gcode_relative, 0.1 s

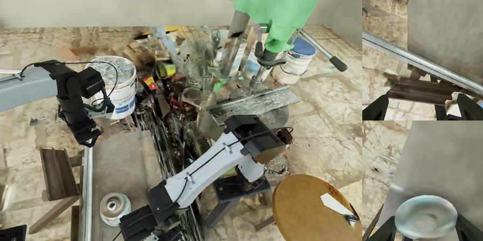R -79 -70 18, 0 1 -100, 88 47 0, 75. L 243 111 133, 0 -1 -100, -91 -42 0, 92. Camera -229 -3 739, 59 -27 -76, -28 -95 13

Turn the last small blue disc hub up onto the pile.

T1 G91 G1 X1.2 Y3.0 Z13.4 A3.3 B-0.5 C0.4 S63.6
T2 G91 G1 X-17.5 Y-3.5 Z4.6 A-5.1 B1.2 C0.9 S91.8
